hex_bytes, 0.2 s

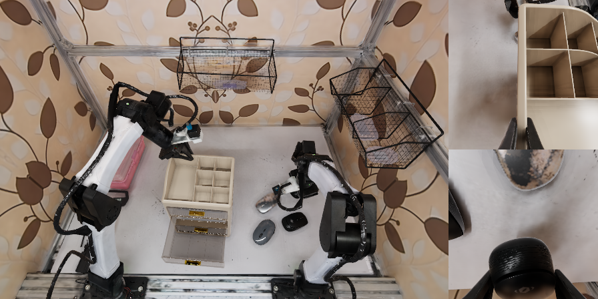R 290 809 461, 14 97 21, -28 -16 95, 64. L -118 605 464, 63 77 -6, -8 0 -100, 9. Camera 883, -1 78 63, 100 1 0

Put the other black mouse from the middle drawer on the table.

8227E88A0863820801603800800800800800800F84
